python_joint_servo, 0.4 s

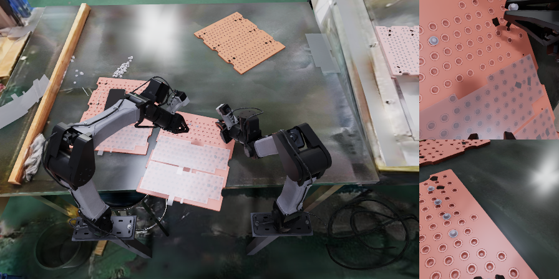R joints 21 100 35 38 -18 -12, 385 -103 77, 68 60 -42, 67 -74 3, 11. L joints -30 101 78 -40 30 -5, 323 32 132, 8 -61 -79, -55 -69 48, 20. Camera -194 -45 932, 51 -2 -86, -2 -100 1
right.servo_j([0.363, 1.740, 0.617, 0.662, -0.319, -0.210])
right.gripper.move(0.011)
left.servo_j([-0.520, 1.766, 1.363, -0.704, 0.523, -0.089])
left.gripper.move(0.020)

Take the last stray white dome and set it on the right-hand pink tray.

right.servo_j([0.347, 1.837, 0.634, 0.637, -0.342, -0.223])
right.gripper.move(0.008)
left.servo_j([-0.504, 1.710, 1.386, -0.729, 0.564, -0.062])
